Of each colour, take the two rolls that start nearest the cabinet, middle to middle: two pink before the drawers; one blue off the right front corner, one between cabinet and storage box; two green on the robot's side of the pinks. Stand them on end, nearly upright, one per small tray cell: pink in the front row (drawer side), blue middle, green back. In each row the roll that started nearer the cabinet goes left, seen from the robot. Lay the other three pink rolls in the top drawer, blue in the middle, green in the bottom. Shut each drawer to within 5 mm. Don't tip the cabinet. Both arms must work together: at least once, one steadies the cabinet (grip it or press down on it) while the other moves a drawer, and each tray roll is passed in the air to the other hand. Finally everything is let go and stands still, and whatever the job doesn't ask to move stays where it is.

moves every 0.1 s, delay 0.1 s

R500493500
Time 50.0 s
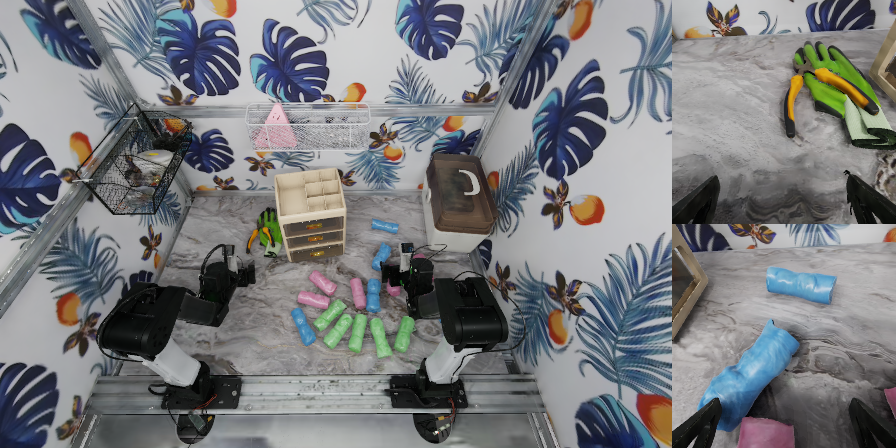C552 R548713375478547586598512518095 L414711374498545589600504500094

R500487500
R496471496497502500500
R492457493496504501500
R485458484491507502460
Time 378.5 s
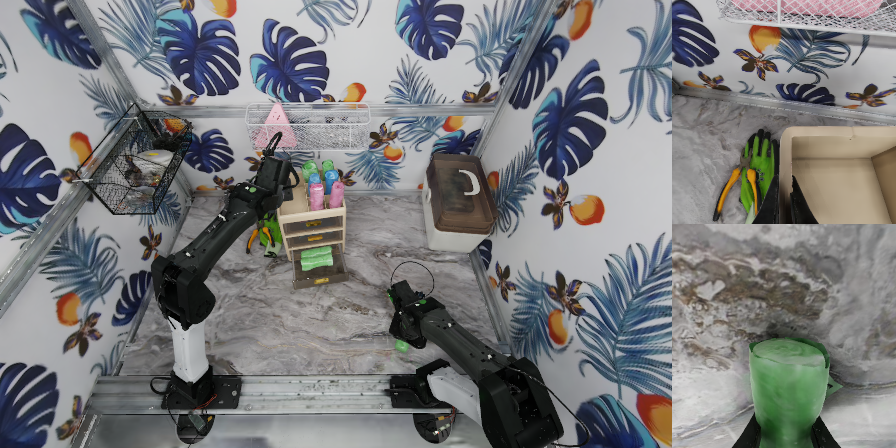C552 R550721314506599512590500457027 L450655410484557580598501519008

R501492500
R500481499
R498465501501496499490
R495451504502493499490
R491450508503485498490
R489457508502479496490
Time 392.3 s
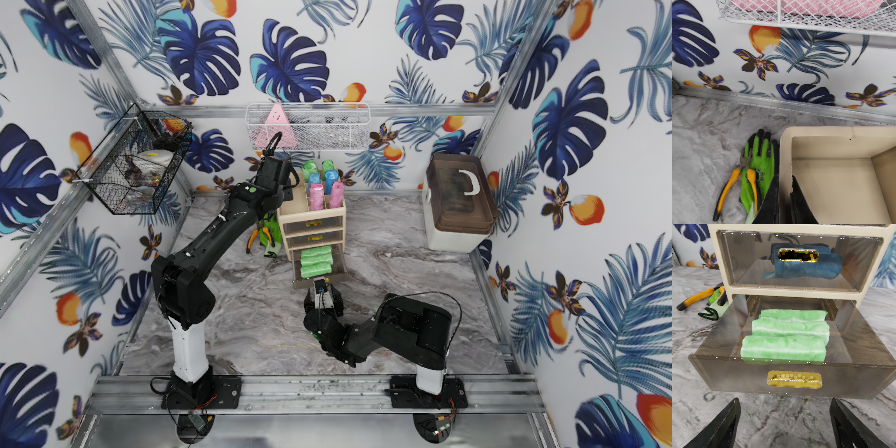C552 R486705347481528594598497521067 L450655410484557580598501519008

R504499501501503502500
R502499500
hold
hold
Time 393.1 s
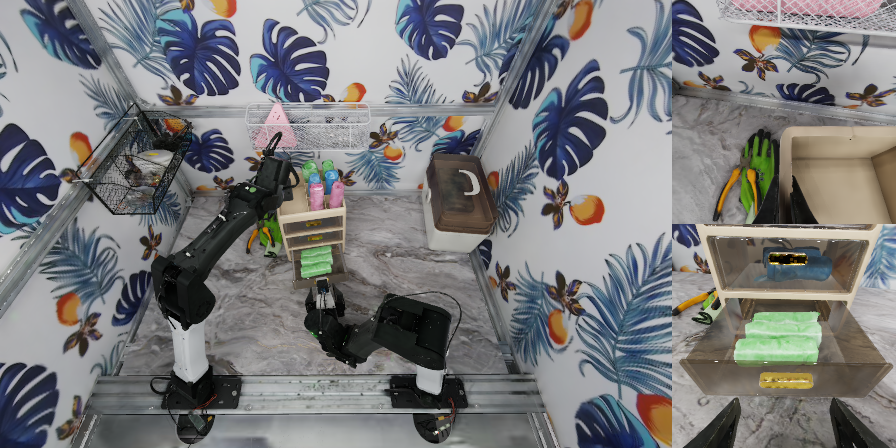C552 R487704347483527595598498518067 L450655410484557580598501519008

R498502515
R495502522
R492500534
R486497539
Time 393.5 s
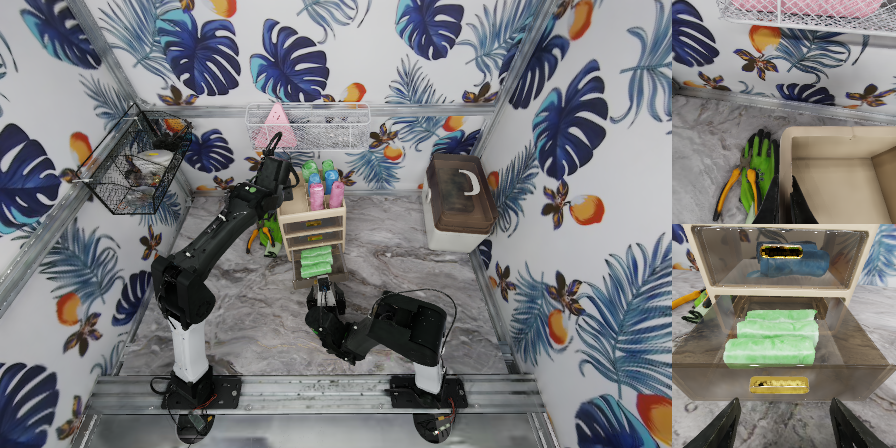C552 R488707352486527595599498515067 L450655410484557580598501519008

R484495543501496501500
R483495545500496501500
R485494536500496500500
R485494536500495500500
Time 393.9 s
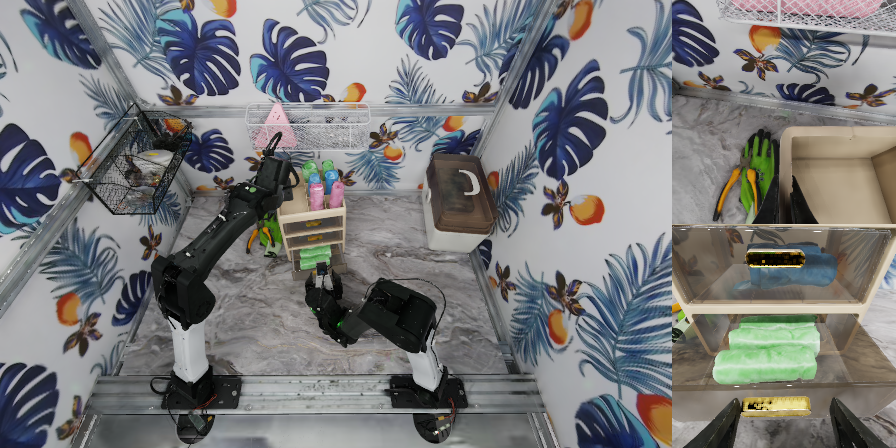C552 R485707365487527595599499514067 L450655410484557580598501519008

R485495538500495499500
R486497533500496499500
R487497532500496499500
R488497531500496499500
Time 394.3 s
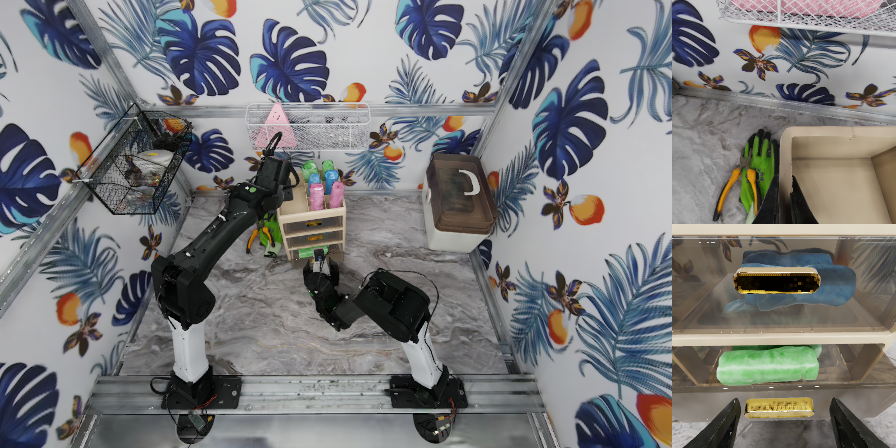C552 R483706374486527595599500515067 L450655410484557580598501519008

R489497530500496499500
R490497529500496499500
R492498520500497499500
R493498516500497498500
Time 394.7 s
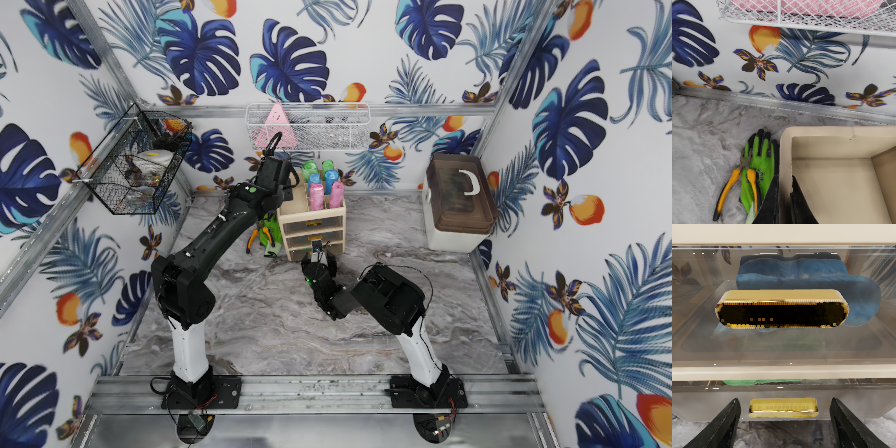C552 R481706382485527595599500515067 L450655410484557580598501519008

R494498510500497498500
R495497508500497499500
R495497508
R495497508
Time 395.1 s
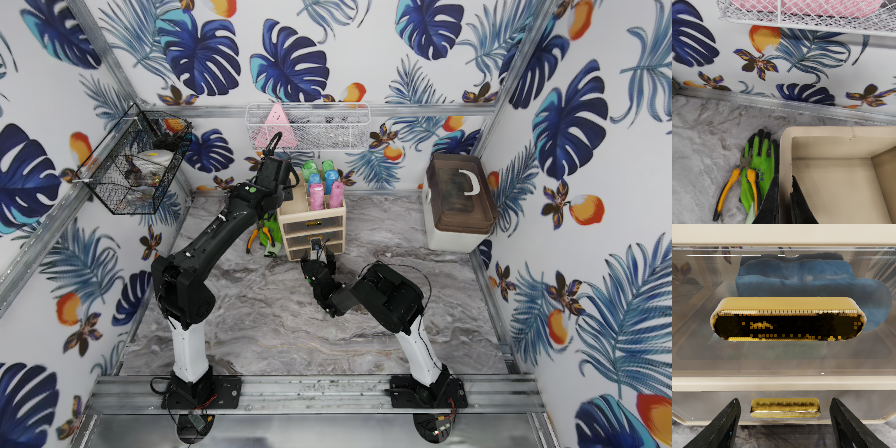C552 R481707383484527595599500516067 L450655410484557580598501519008

R497496502 L500500500500500499533
R498494496 L500500500500500499533
R501489482 L502499501501501499522
R505485470 L507492506504502496500
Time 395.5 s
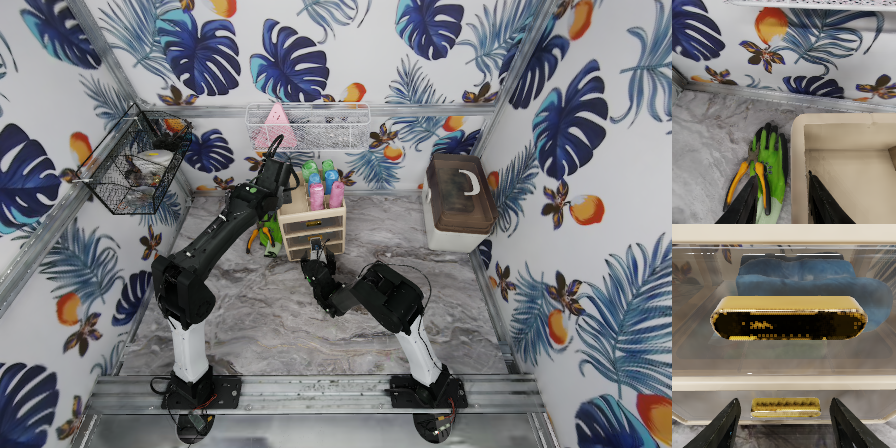C552 R481708382485529595599499516067 L448658407480561577598507521039

R503479473 L510488508506503495500
R501463478503499503500 L511482507506503494500
R503456480503501503500 L511477505506503493500
R507457477 L511474505507503493500
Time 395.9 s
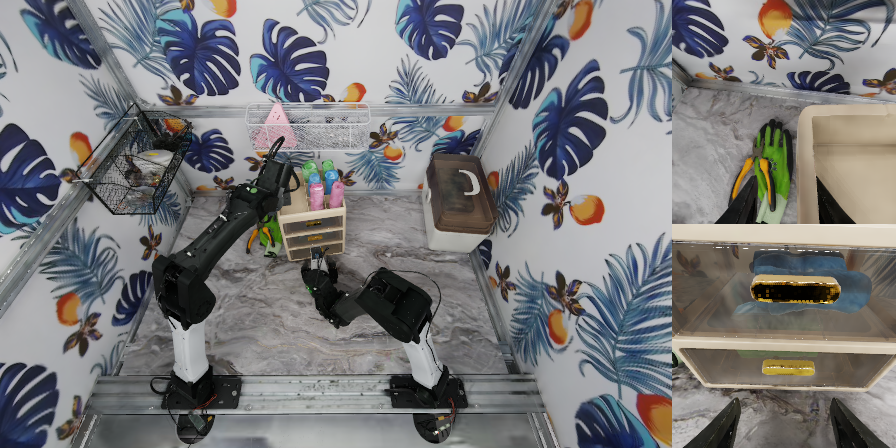C552 R482703372483528594598498518067 L447660407478562575597509521039

R505460479 L513458501508503493500
R506468482 L514446498509503492500
R507482489 L511443490509503492500
R506492494 L508452485508503492500
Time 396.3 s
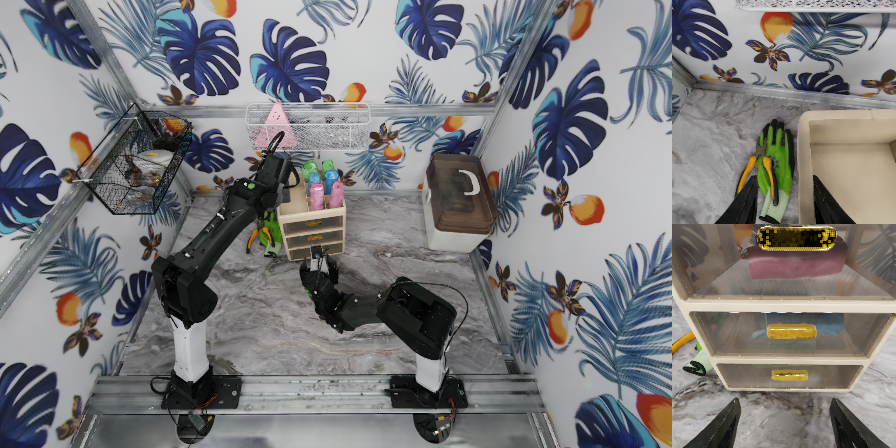C552 R482691366483526595598500518067 L448651405479560577597508521039

R505497498 L506465482505503493500
R504497498 L505463483507502492500
R503495499 L505460487509502491500
R502494499 L504460488510502491500
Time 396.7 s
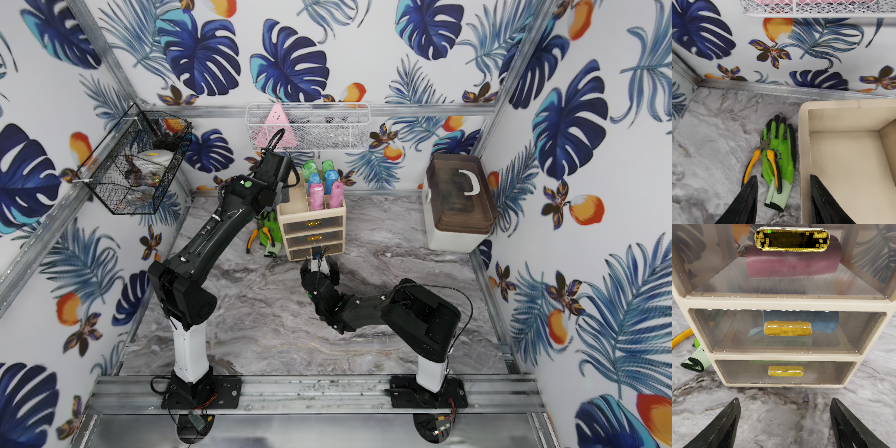C552 R483692366484527595598498517067 L448650400478563575597511520039

R501492499 L502463489510502491500
R501492499 L504466490510502491500
R501492499 L506468492509503491500
R501492500 L507469493510503491500
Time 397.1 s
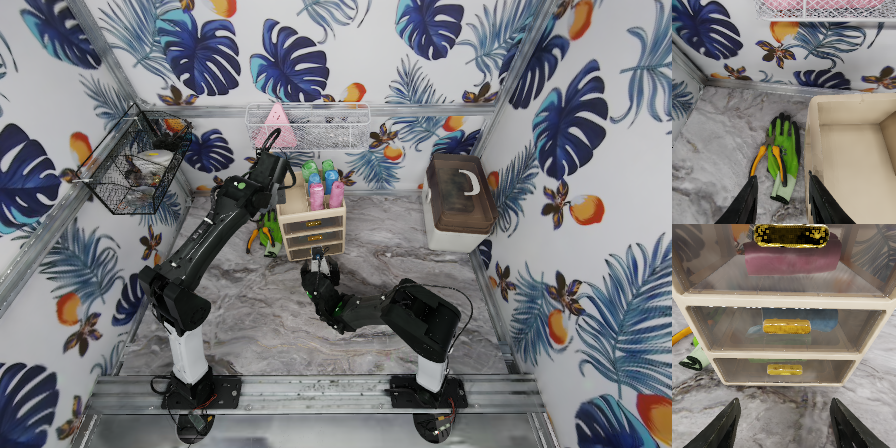C552 R483693366484528595598498517067 L446647397477562575597511521039

R501492500 L507469492509503490500
R501492500 L507469494510503490500
R501492500 L509468498511503490500
R501492500 L510470499510503490500
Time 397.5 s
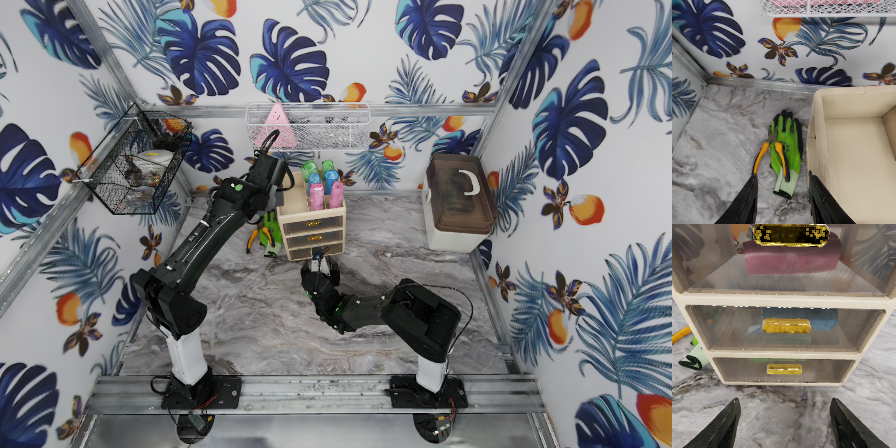C552 R483693366484528595598498517067 L445647394477563574597512521039

R501492500 L511470501510503490500
R500492500 L510470502510503490500
R500493500 L510470502510503490500
R500496500 L510470502510503490500
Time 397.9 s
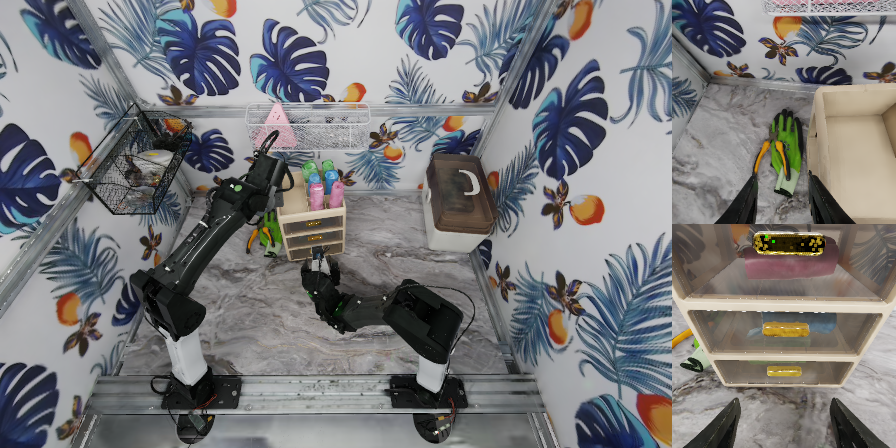C552 R484691366484527595599499517067 L445647394477563574597512521039

L510470502510503490500
L510470502510503490500
L510471503510503490500
L510475503509503491500
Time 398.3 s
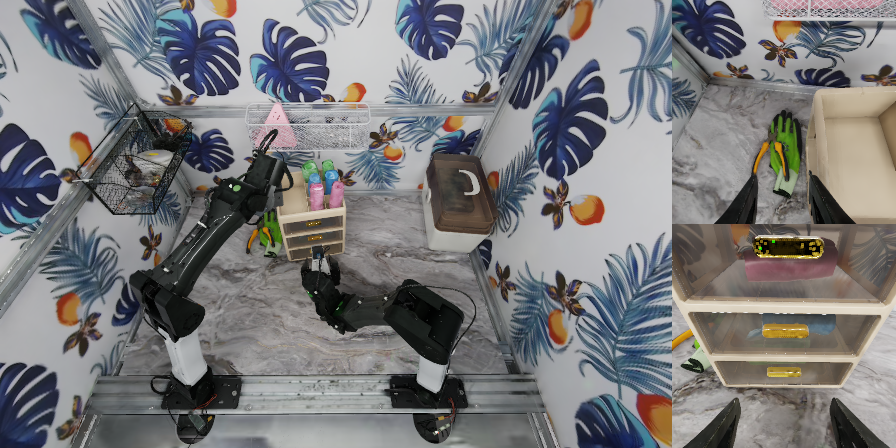C552 R484691366484527595599498517067 L446644394479561576598508521039

L508482504507502494500
L507490504504502496500
L507494504503502496500
L506494504503502497500
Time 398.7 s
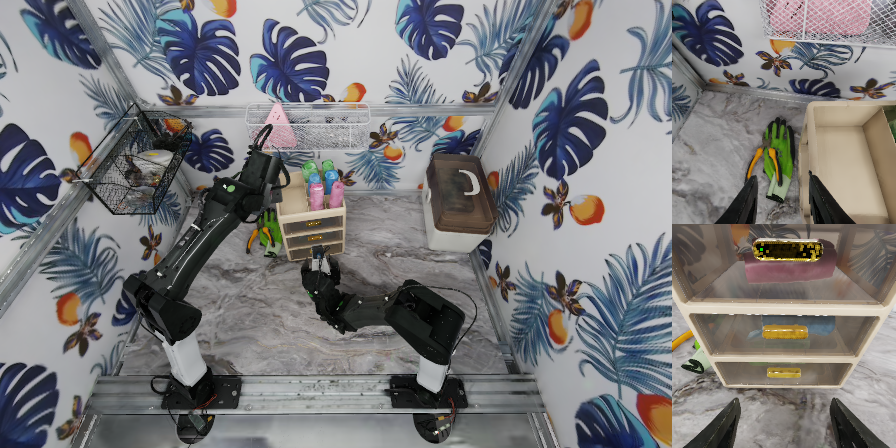C552 R484691365484527595599498517067 L446641394481559579598505520039

L506494504503502497500
L506495504503501497500
L506495504502501497500
L506495503502501497500
L505495504502502497500
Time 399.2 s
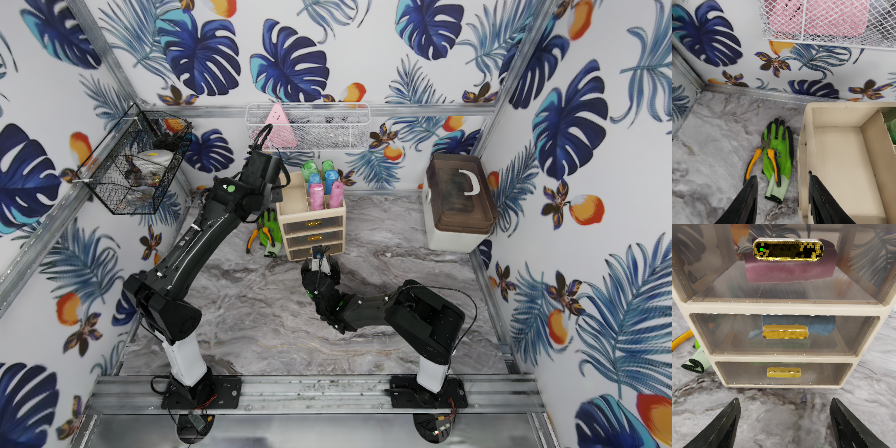C552 R484691365484527595598498517067 L446640394482558579598503520039

L505498503501502498500
L505499503
L504499503
L504499503
L505499503
L505499503
L504499503
L504499503
L504499503
L505499503
L504499503
L504499503
L504499503
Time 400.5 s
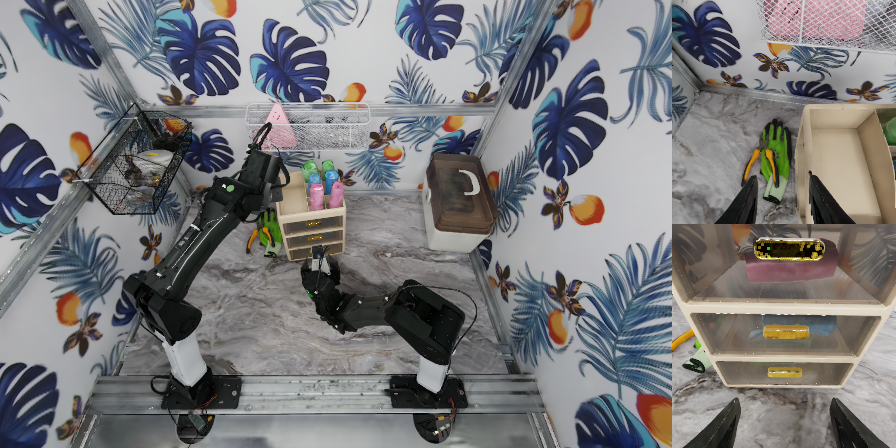C552 R484691365483527595598499518067 L447640394482558579598503520039

L503498503
L503498503
L503498503
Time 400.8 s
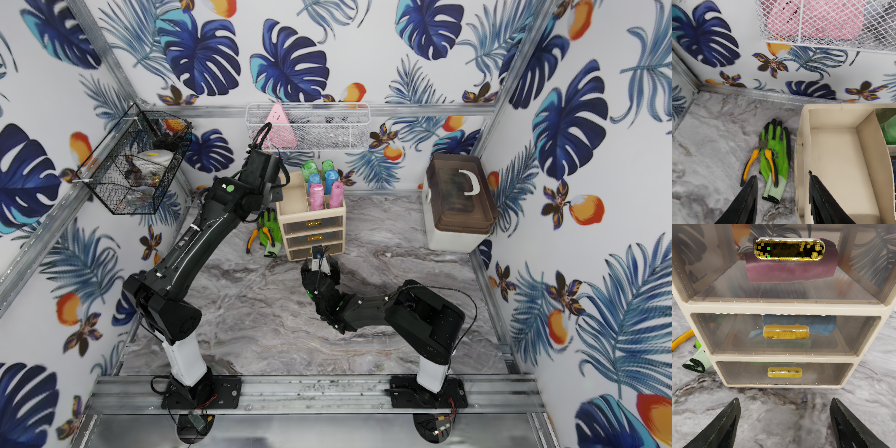C552 R484691365483527595598499518067 L447640394483559579598503519039

done
